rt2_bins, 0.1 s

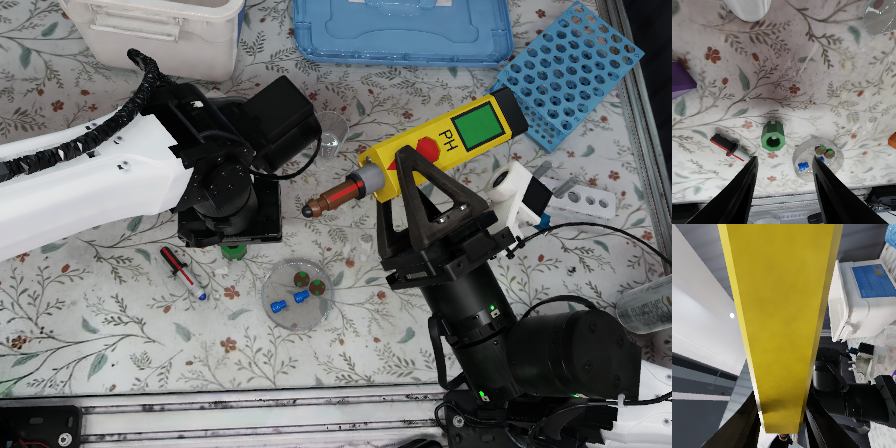R 190 -100 297, 85 46 26, 17 24 -96, 35. L 218 34 74, 8 -10 -99, 3 -99 10, 55. Camera -1 3 694, 34 -12 -93, -4 -99 11

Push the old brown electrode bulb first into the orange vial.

0 131 126 127 117 120 131 255 127 125 133 121 119 121 105
